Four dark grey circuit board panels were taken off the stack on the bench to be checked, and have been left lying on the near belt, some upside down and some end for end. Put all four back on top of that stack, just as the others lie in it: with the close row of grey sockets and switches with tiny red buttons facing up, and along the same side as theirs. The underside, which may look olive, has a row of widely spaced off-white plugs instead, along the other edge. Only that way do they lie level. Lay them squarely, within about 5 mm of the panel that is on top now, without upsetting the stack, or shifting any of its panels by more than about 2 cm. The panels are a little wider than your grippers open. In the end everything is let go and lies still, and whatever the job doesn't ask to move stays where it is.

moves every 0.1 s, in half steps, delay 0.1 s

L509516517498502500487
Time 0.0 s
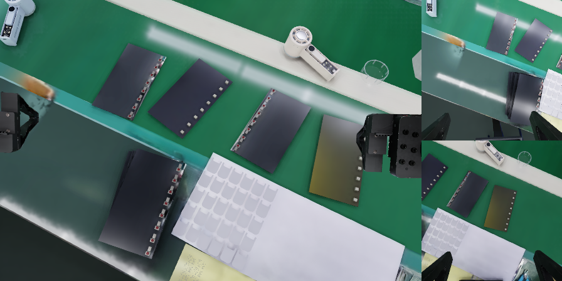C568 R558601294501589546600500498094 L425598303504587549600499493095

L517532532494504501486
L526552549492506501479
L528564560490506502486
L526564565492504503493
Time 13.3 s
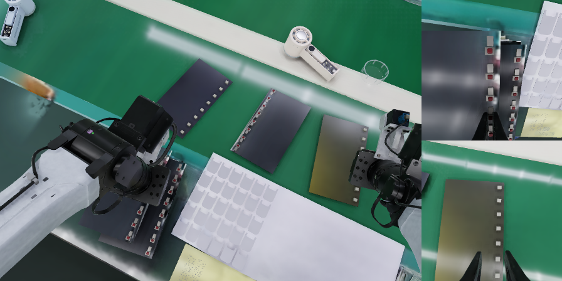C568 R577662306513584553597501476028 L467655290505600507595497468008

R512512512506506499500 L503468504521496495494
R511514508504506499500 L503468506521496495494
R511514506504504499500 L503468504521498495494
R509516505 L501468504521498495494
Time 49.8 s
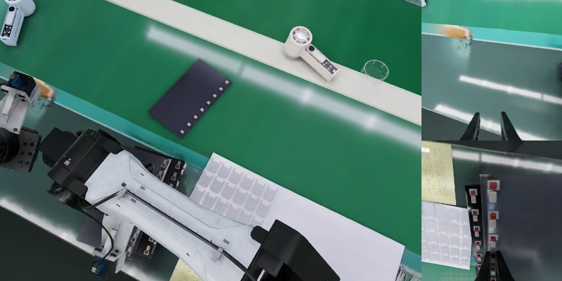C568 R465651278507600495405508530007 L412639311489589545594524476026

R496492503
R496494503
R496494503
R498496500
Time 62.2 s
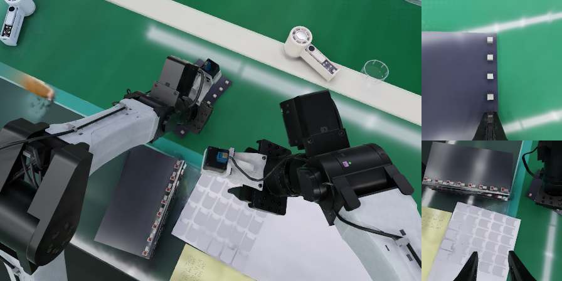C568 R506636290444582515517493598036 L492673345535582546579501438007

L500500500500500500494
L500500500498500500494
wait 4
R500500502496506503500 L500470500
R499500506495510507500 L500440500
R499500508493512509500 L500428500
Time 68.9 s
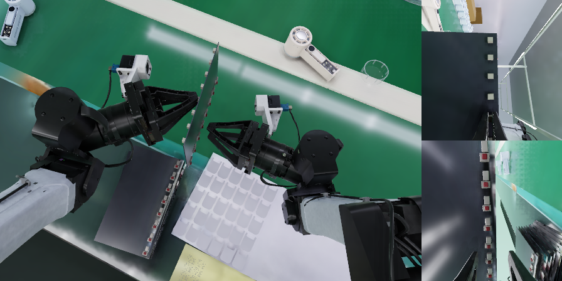C568 R495637313409502542501600497036 L490613319594498533497400503007

R486492514
R484490517
R487490518
R492490515
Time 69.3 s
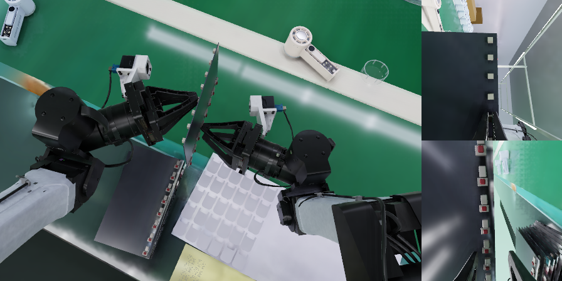C568 R492638313409502542501600496036 L490613319594498533497400503007

R498490514
R498490512
R498490511
R498488511
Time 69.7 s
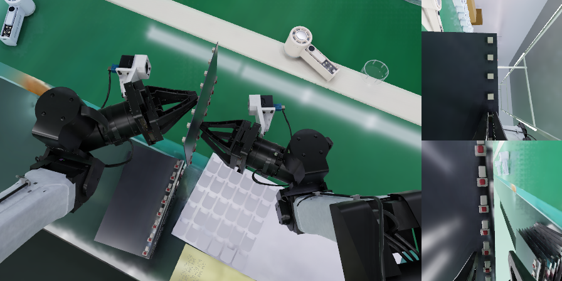C568 R492638314410502543501600496036 L490613319594498534497400503007

R497490509
R499490506
R499492504 L501500496
R498494502 L501500496
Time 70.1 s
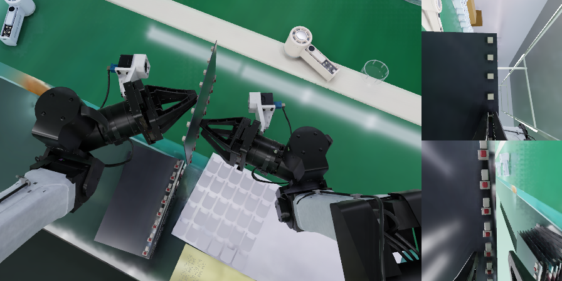C568 R492637315410502543501600497036 L490613320594498535497400502007

R498494500 L501500496
L503500495
L503500495
L503500495
L503500495
L501500496
L501500496
L501500496
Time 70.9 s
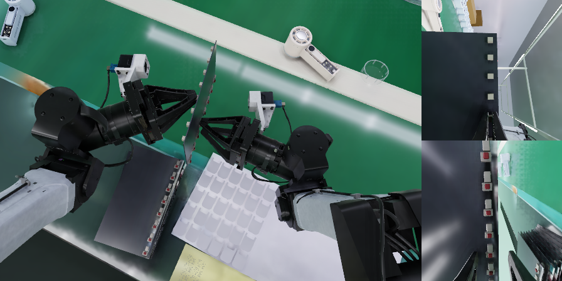C568 R492637315410502543501600497036 L490613320594498535497400502007

L501500496
L502498498
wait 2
R498498498500498500486
R496498501500498500486
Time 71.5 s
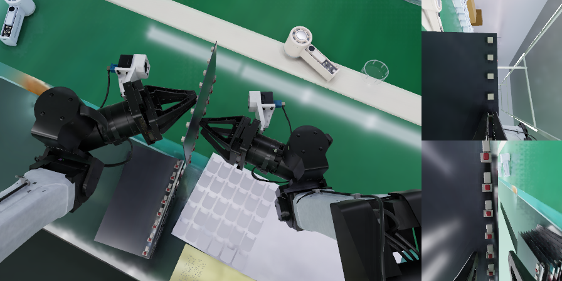C568 R492637316410502543501600497031 L490614319594498534497400503007

R498500498500500500470
R498504498498500498477 L504496497
R499504496498500498492
R499504496500500498494
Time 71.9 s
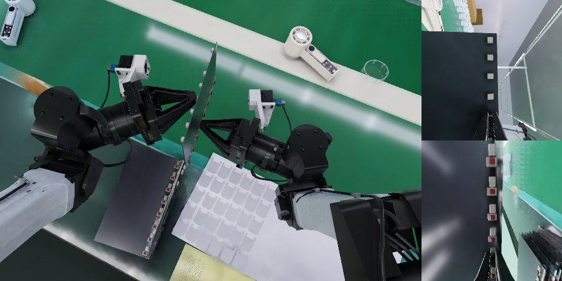C568 R492636316410502544501600498007 L490614319594498534497400503007

R499504496500500498494
R499504496500500500494
R497504496
R499504496
R499502496
R499502496
R499504496
R499504496
R499504496
R499504496
R500502498 L500500500
L500502500500500500495
L498502500500500500514
L494502503500500500509
R515504496 L473502508500500500513
R531502491 L452506516498500502505
R528504485497500494494 L446506519495492505505
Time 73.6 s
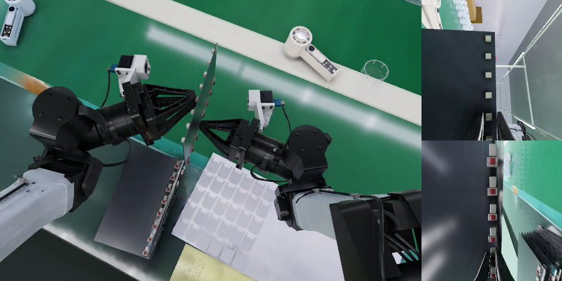C568 R492637315410502543501600497008 L489613318596498529496400504021

R522500484498500488494 L445506525493482507500
R513496482497502480494 L442508529486468512500
R506502477496504472494 L434512533483460519500
R500516474488506465494 L425524538477452524500
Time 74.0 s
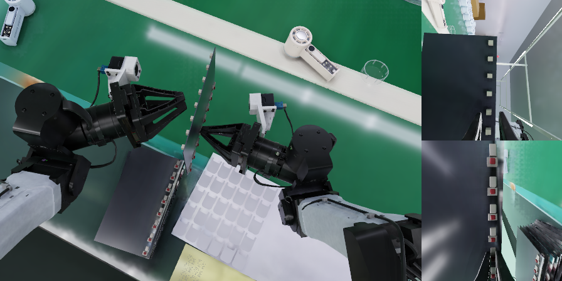C568 R492634311409507541507600497008 L484612316595502532499400508022

R493528471484506460494 L420534545474448526500
R489534471480508452494 L416542546470448529500
R488530474482508448494 L416546544468448531500
R488530474481510444494 L413548540469448533505
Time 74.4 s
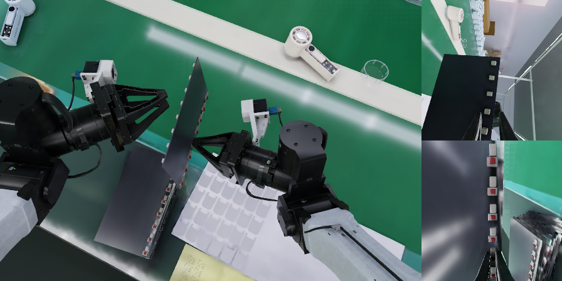C568 R487634305412527540526596493008 L476612318588515546506402519022

R491532471481510442494 L412548534469448535505
R493536471480512440494 L412550530469450537500
R497534470480512440494 L409548528470450539500
R498528472482514440494 L407548525470452539500
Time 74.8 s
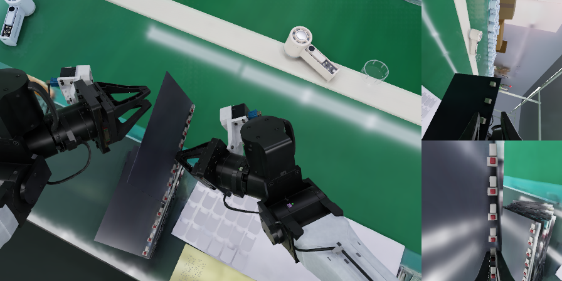C568 R480636298422551536550586486008 L469614320577531556514407533027

R500522474485514442494 L404548521468452541500
R502522475485514442494 L404548517468454543500
R502528477484514440494 L403548513468456543500
R502534477482516440494 L401550512469456545500
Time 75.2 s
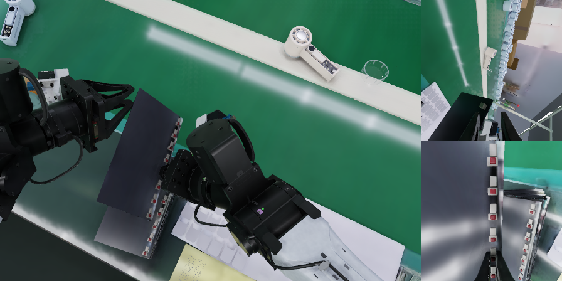C568 R474636292438570535570570483008 L461617321562548562520414547027

R502538471480516438494 L402550509466458544500
R503536469480514440494 L406550507464462544500
R508530474482516440494 L404554505463462546500
R510530476484518440494 L399556500463462548500
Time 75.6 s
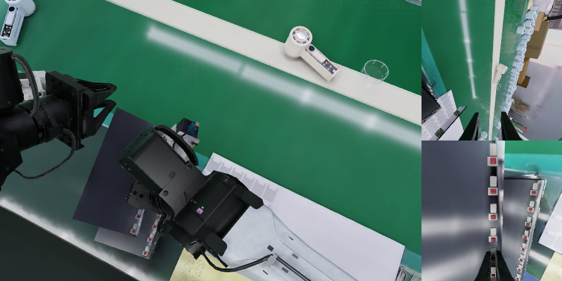C568 R468639286458586528585548479008 L453618323545563563524423560027

R512530476484518438494 L398554496461464549500
R524526486488518451494 L414548495470470541500
R533528489489516455494 L418544495472474539500
R535524490491516457494 L420544490472476539500
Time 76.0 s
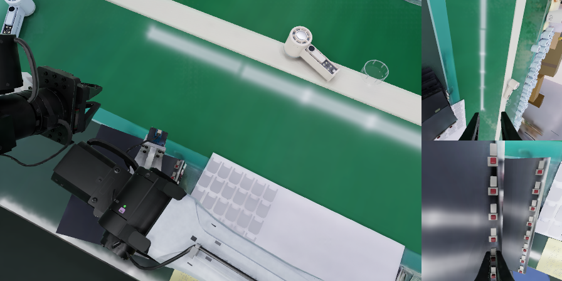C568 R464642281478595524593528476008 L446621323530575559527434571027

R523520490491514457494 L420538494471476537500
R523518494493512467494 L430534495477480532500
R532520497493512469494 L432532493478482530500
R536518500495512468494 L434532490480482529500
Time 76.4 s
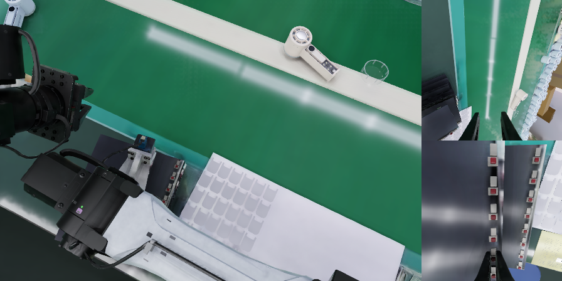C568 R462644279490597521595515474008 L442623323521582554528442577027

R529516502495510468494 L434528492480482529500
R524520500495510468494 L436528494480484529500
R528522500495510468494 L434528494478484530500
R531518501495510470494 L436528494480484529500
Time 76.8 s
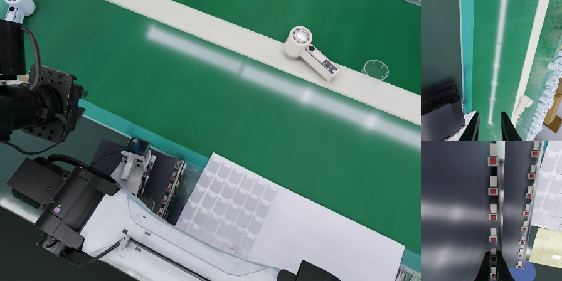C568 R460646278498598519596507473008 L439624323514585551528447580027

R533512503496510474494 L442526491482486527500
R535506507499508480494 L446524488485488523500
R536504509499508484494 L448520492487488520500
R534504509499508484494 L452520493489490520500
